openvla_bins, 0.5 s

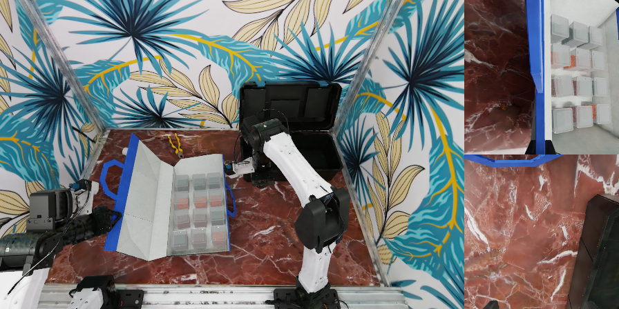R 94 79 819, 5 54 84, -6 -84 54, 62. L -321 171 676, 33 -1 94, 89 -34 -32, 5. Camera 884, 1 -62 -78

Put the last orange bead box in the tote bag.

137 121 134 129 128 127 168 128 128 128 128 128 128 0
